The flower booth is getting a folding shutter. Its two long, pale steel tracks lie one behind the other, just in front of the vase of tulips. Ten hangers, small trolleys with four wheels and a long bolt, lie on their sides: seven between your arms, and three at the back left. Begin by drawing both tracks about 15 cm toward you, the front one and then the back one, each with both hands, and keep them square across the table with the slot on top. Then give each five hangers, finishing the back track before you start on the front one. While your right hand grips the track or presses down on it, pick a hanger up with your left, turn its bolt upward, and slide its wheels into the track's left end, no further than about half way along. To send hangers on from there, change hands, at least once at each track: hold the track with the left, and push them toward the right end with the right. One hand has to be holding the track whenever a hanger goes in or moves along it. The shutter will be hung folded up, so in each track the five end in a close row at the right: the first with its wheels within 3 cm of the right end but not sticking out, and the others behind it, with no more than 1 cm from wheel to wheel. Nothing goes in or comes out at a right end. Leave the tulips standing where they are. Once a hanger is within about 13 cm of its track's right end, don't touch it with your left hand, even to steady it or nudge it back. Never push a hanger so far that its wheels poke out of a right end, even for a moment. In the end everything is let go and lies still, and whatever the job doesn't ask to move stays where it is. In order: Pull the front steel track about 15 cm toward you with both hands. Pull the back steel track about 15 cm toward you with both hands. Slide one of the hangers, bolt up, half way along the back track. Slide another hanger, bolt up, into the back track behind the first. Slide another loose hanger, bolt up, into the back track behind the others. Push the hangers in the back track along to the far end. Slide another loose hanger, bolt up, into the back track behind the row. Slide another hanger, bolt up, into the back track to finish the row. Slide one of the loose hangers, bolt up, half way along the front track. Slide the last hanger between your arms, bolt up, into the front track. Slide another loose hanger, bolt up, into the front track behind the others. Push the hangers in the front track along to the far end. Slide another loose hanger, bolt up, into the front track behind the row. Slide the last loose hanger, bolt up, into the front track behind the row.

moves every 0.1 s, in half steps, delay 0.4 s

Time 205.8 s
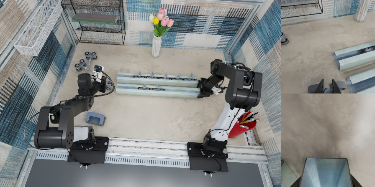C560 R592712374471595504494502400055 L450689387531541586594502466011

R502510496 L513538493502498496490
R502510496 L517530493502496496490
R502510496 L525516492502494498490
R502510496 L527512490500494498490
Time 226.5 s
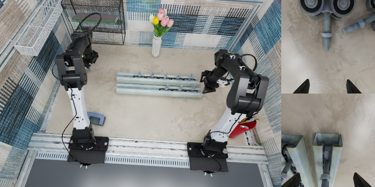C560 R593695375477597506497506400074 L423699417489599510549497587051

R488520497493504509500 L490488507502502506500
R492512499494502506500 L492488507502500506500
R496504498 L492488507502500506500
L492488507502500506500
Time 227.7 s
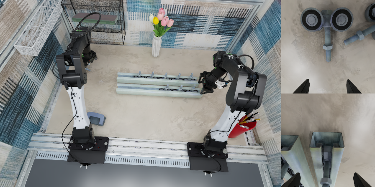C560 R591698375472596503495502400074 L419699418484598509552501585051

hold
hold
R502510506 L496514506502498500492
R505522510504500500500 L493528513504496500492
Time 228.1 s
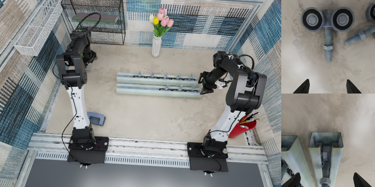C560 R591698375472596503495501400074 L419699418484598509552501585051

R507538511 L487550517504494500485
R507552511506498500500 L481568518504492500489
R505562508 L481576514502492500492
R503566508 L483576511502492500500
R500552504 L489558509502494500500
R500540500504498500500 L492542503
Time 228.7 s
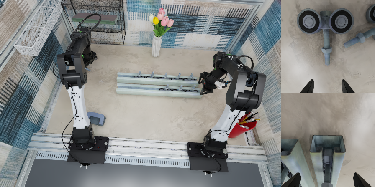C560 R592700375472596503494502400074 L418701419484598509552501585039

R500524500 L494524502
R500514502 L494516500
R500510500 L496508502
R498510498 L496508498
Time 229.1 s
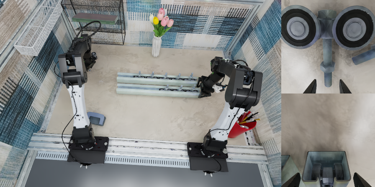C560 R592709375472596502494501400074 L416713420484598507551502586032

R498510498 L496508496
R498510496 L498508496
R500508496 L498504498
R500506498
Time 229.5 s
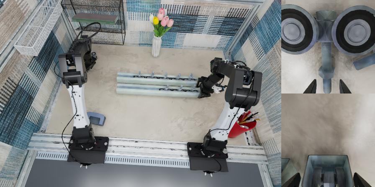C560 R592711375472596504494502400074 L416715421483598508550501586032

hold
hold
L500496500
L500496500
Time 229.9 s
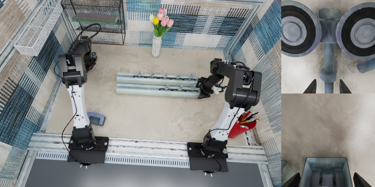C560 R592712375472596503494502400074 L415716420483598508550501587032

L500496500
L500496500
L500494500
L500494500
L500496500
L500496502
L500496502
L500496502
L500496502
L500496502
L500496502
L500496502
L500496502
R500498500498500500471 L500496502500500500469
R500500500498500500471 L500496502500500500469
R500498500498500500485 L500496502500500500489
R500498500500500500491 L500496502500500500490
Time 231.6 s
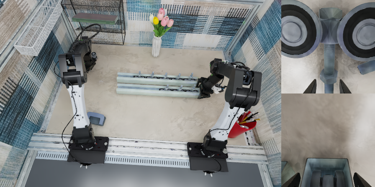C560 R592712375472596504495502400074 L415716420483598508549501587032

R500498502500500500491 L500496502500500500490
R500498500500500500491 L500496502500500500490
R500502502 L502472502
R500504502 L504448500
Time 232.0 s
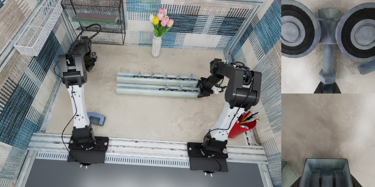C560 R592712375472596503495502400055 L415716420483598508549501587011

R500508502 L508418499
R500510502 L512396499
R500510502 L527402484508500501490
R500510500 L538410469510500501490
R500510500 L558440441512498501490
R500510500 L574470426510500501490
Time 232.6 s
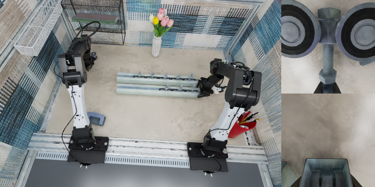C560 R592712375472596503495502400055 L415712419484599505549504587011

R500510502 L587498409510500501490
R500510500 L589510409512498501490
R500510500 L589512407516496503490
R500508500 L589508407518494503490
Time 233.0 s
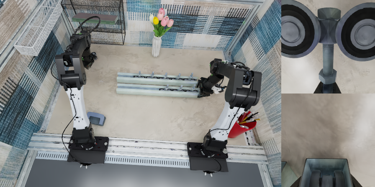C560 R592712375472596503495502400055 L420702411484599505548503588011

R500510500 L580512418518494503490
R500510500 L572516426518494505490
R500510500 L547530456516496505490
R500510500 L527542480514498505490
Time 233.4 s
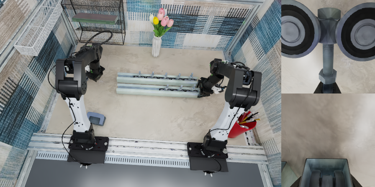C560 R592712375472596503495502400055 L436706390485599502550506586011

R500510500 L506542502512496505490
R500510500 L497540510513496507490
R500510500 L493530511509498507490
R500510500 L490524505505500508490
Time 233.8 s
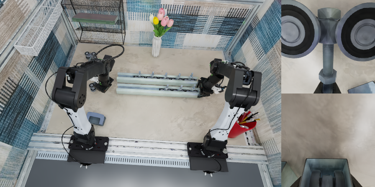C560 R592712375472596503495502400055 L449710375486599504552503585011

R500510500 L488518501501500510490
R500510500 L488516499501500510490
R500510500 L488516497501500510490
R500510500 L488516497501500510490
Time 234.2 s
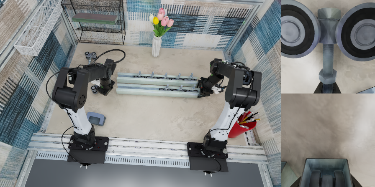C560 R592712375472596503495502400055 L450714376487599508550499586011

R498510500 L488514497499500510490
R500510500 L488514497499500510490
R500510502 L490512499499500508490
R500510500 L494508498
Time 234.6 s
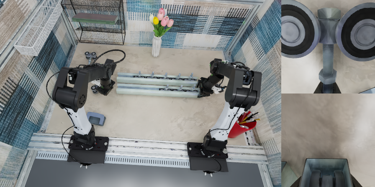C560 R592712375472596503495502400055 L450714376487599509550499586011

R500510500
R500510500
R498510500
R498510500
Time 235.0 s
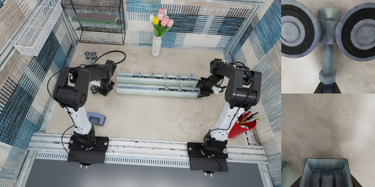C560 R592712375472596503495502400055 L448716376484598508550501587011

R500510500
R500510500 L500500498500500500514
R498510500 L500500498500500500510
R500510500 L504484496500500500524
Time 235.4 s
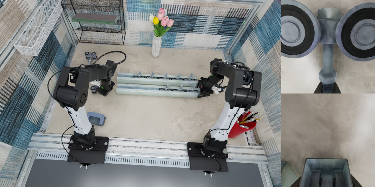C560 R592712375472596503495502400055 L448716376483598509550501586011

R500510500 L511472491498500494515
R500510500 L517444487496510496509
R500510500 L521416488494520496500
R500510500 L515412491488556503500
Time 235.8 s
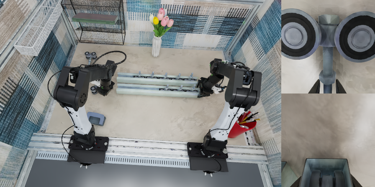C560 R592712375472596503495502400055 L447716376481598510550501587025

R500510500 L507424485479588512500
R498510500 L496448480470618522506
R498510500 L492462481462638527506
R500510500 L493466487462648527511
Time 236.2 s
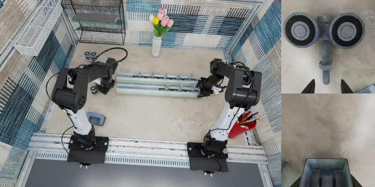C560 R592712375472596503495502400055 L449708377481597512555501584036

R500510500 L494464494462652527509
R498510500 L494464498460652527506
R500510500 L496466500460652529500
R500510500 L496470502458652529500
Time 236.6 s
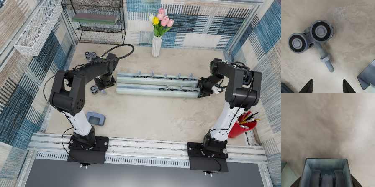C560 R592712375472596503495502400055 L448701376476596512588517545043

R498510500 L496474500456652530500
R500510500 L496476502454650530500
R500510500 L498478506454650530500
R500510500 L501482508452650530500
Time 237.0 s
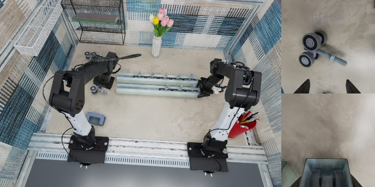C560 R592712375472596503495502400055 L446698376469594514590533474050

R498508500 L501484508452648530500
R498510500 L503488508452644530500
R500510502 L503494510452640530500
R500510500 L507506508460614523500
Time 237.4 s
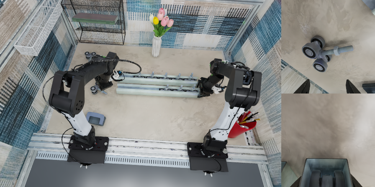C560 R592712375472596503495502400055 L444697377464592516552534421050

R500510500 L508518503467588517500
R500508500 L510522497478554506500
R500510500 L511524493486530499500
R500510500 L511518493492516495500
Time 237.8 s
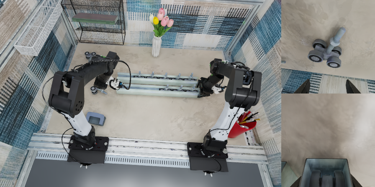C560 R592712375472596503495502400055 L441695379459589521477513403050

R498510500 L511514493493510492500
R498510500 L513510493493506492500
R500510500 L513508493493506492500
R500510500 L513508491493504492500
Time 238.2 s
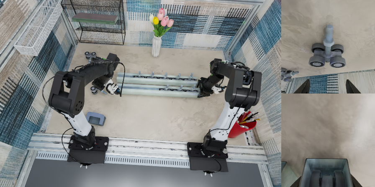C560 R592712375472596503495502400055 L441697379458588523453501412050

R500510500 L513508491493504490500
R500510502 L511508491493504490500
R500510500 L509508491493504492500
R498510500 L508506493496502494500
R500510500 L504504494
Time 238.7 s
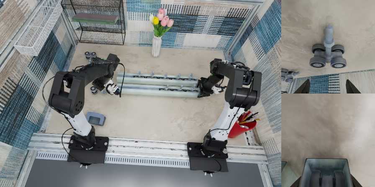C560 R592712375472596503495502400055 L441697379458588524451501413050

R500510500 L500502496
R498510500
R498510500
R500510500
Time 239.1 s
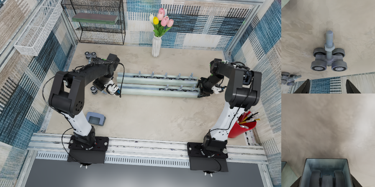C560 R592712375472596503495502400055 L442698379461589523449500414050

R500508500
R498510500 L506514498502498500493
R498510500 L514530497504498500493
R500510500 L524550496506496500485
R500510500 L532562499508496497489
R498510502 L529568508508496497492
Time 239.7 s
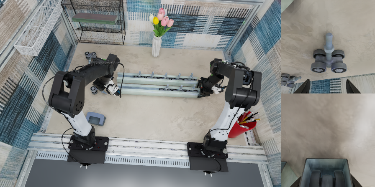C560 R592712375472596503495502400055 L443699378462590522449500414049

R498510500 L519568513508496499500
R500508502 L511552513508496499500
R500510500 L507538510506496500500
R498508502 L505520512506498500500
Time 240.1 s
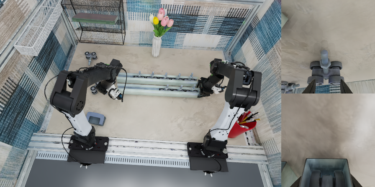C560 R592712375472596503495502400055 L445706375462590521448498414033

R498510500 L505512512506498500500
R500510500 L505510512
R500510500 L503508508
R498508500 L503508508
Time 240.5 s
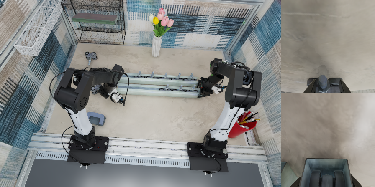C560 R592712375472596503495502400055 L446714374462590520449498414032

R498510500 L502508506
R500510500 L502508504
R500510500 L502504504
R498510500
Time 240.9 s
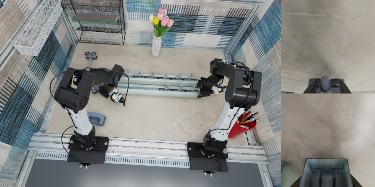C560 R592712375472596503495502400055 L446714375462590522449499414032

R498510500
R500510500
R500510500
R498510502
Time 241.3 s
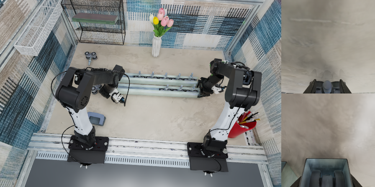C560 R592712375472596503495502400055 L447715375463590522449500414032

R498510500 L500500500500500500469
R498508500 L500500500500500500469
R500508502 L500500500500500500489
R500510500 L500500500500500500490
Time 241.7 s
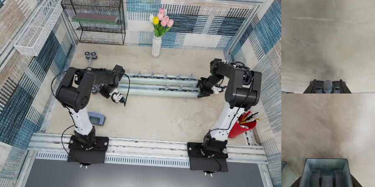C560 R592712375472596503495502400055 L447715376462590522450500414032

R498510500 L500500500500500500490
R498508502 L500500500500500500490
R498510500 L500478500
R500510500 L500458500502498498490
R500510500 L502428502511482487490
R498510500 L504400506520468476490
R498510500 L506380520541444459490
R498510500 L506374532558424443490
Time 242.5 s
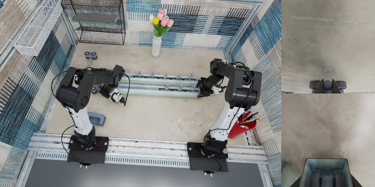C560 R592712375472596503495502400055 L447715375462590522450500414011

R500510502 L503384534563410433490
R500510502 L503396534562406425490
R500510500 L505412534562410419490
R498508502 L507420538562412415490
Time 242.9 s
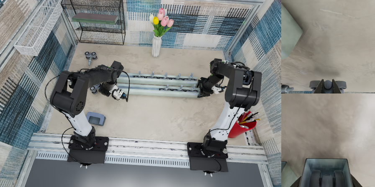C560 R592712375472596503495502400055 L449706375471593524464512407011

R498510500 L512424547565416407490
R498510500 L517420559568418400490
R500510500 L519422567572422394490
R500510500 L520420573576426392490
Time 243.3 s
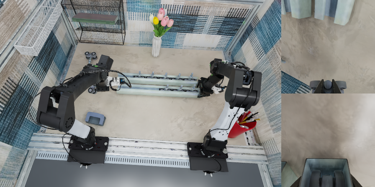C560 R592712375472596503495502400055 L448694375487592538517539410011

R498510500 L518424575576436394490
R498510500 L516422575574444398490
R500510500 L516416577573456408490
R500508502 L516406577574466416490
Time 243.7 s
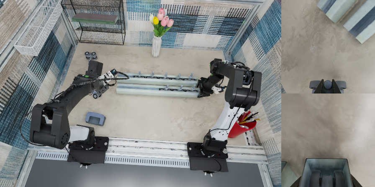C560 R592712375472596503495502400055 L448693376503584554569537437011

R498510500 L515422559557480439490
R498510500 L509436543543488459490
R498510500 L509436537536496475490
R498510500 L509436535533500485490
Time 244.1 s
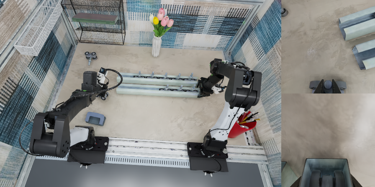C560 R592712375472596503495502400055 L447697378513569571595512471011

R500510502 L509434533531502490490
R500510500 L507434534529504492490
R498510500 L507434534530504494490
R498510500 L506434532530504494490
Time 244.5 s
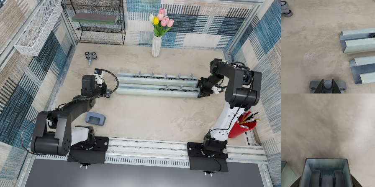C560 R592712375472596503495502400055 L448698380517560578598497481011

R498510502 L506436532530504494490
R498510500 L504438532530502496490
R500510500 L504442528526500496490
R500510500 L502452524522500498490
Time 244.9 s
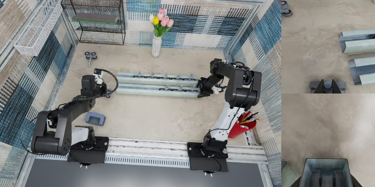C560 R592712375472596503495502400055 L448698380518559579598495481011

R498510500 L501462518516500499490
R498510500 L501472514512500499490
R498510500 L501482508508500499490
R498510500 L500488506
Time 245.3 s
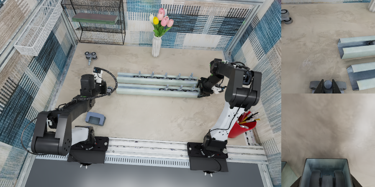C560 R592712375472596503495502400055 L449694382520554582598494480011

R498510500 L500492504
R498510500
R498508500
R498510500
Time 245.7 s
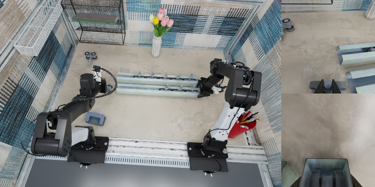C560 R592712375472596503495502400055 L449691384521549585598495479011

R498510500 L502502506504500500490
R498510500 L505506512508500497490
R498510500 L507520513508500495490
R498508500 L507538511506502496490
R500510500 L508554503502502496490
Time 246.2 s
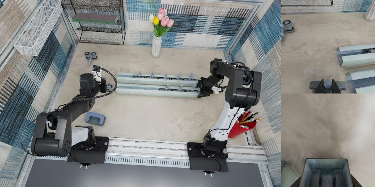C560 R592712375472596503495502400055 L449690384521548585598495479011

R498510502 L510560497500502494490
R498508500 L515550493498500496490
R498510500 L521538490498498496490
R498510500 L531524490
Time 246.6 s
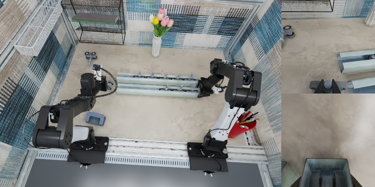C560 R592712375472596503495502400055 L449691388521543588598494479011

R498510500 L531522488
R498510500 L527526488494494502490
R498510500 L523528488492492503490
R498510500 L518524497494492500490
